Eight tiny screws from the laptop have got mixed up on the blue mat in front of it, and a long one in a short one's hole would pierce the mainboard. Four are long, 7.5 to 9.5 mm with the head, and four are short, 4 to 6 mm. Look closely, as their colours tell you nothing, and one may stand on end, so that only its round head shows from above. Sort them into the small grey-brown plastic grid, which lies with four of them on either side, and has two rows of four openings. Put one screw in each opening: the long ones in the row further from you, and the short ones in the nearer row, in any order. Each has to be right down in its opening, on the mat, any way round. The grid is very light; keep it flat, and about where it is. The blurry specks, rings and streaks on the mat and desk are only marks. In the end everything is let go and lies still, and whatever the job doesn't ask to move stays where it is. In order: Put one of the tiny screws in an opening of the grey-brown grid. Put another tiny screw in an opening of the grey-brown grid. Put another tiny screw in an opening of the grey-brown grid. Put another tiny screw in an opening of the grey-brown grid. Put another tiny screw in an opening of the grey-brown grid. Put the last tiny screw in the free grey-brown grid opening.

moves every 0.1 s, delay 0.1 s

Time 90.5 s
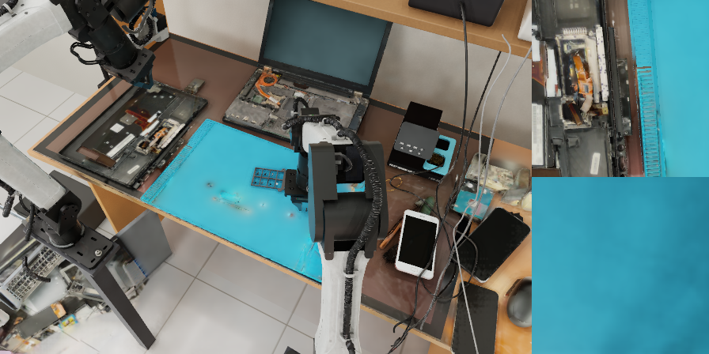C552 R523699380500600500600500492021 L439644421518594531584502446017

R500504498
R500504497
R500504497
R500503498
hold
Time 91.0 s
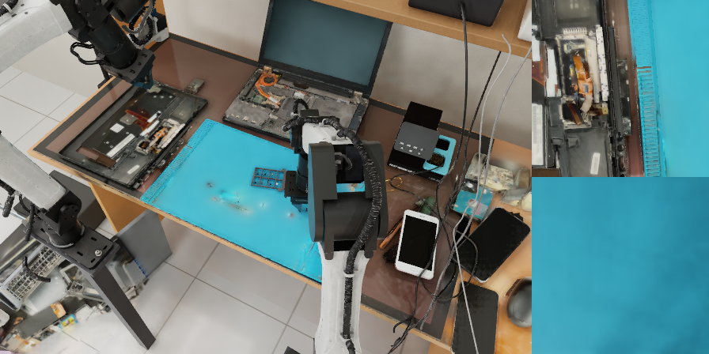C552 R523700380500600499600500490021 L439644421518594531584502446017

hold
hold
hold
R500499500499500500478
R500499500499500500478
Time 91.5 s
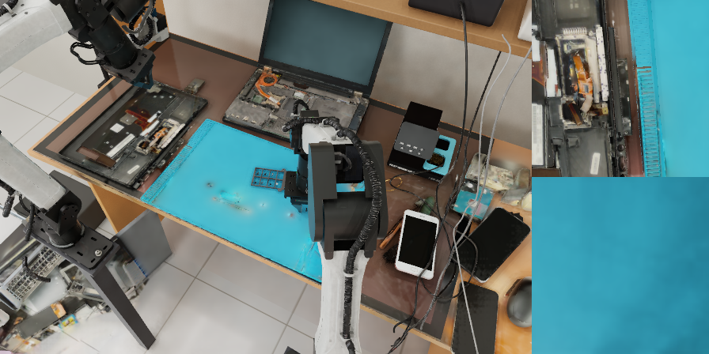C552 R523701380500600499599500490014 L439644421518594531584502446017

R500499500499500500493
hold
R500491500
R500483500
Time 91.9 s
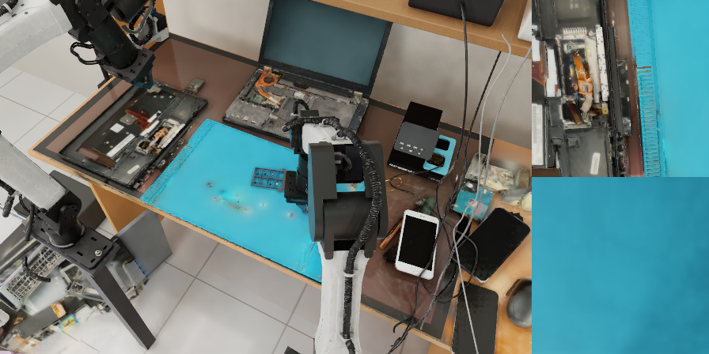C552 R523700380500600499599500490003 L439644421518594531584502446017

R500476501
R499472502
R495475509
R490479516501500500498
